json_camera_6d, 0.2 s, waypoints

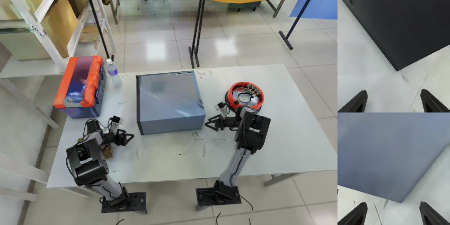R 233 55 1014, -88 1 48, 46 -26 85, 75. L -229 120 981, 68 -12 73, 73 22 -65, 76. Camera 956, -1 -54 -84
{"right": {"position": [0.233, 0.055, 1.014], "rotation": [-0.137, -0.966, -0.221, 0.464, -0.260, 0.847], "gripper": 0.075}, "left": {"position": [-0.229, 0.120, 0.981], "rotation": [0.085, -0.969, -0.233, 0.732, 0.219, -0.645], "gripper": 0.076}}

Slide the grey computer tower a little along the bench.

{"right": {"position": [0.233, 0.054, 1.014], "rotation": [-0.137, -0.966, -0.221, 0.464, -0.260, 0.847], "gripper": 0.075}, "left": {"position": [-0.210, 0.105, 0.977], "rotation": [0.016, -0.976, -0.216, 0.658, 0.173, -0.733], "gripper": 0.075}}
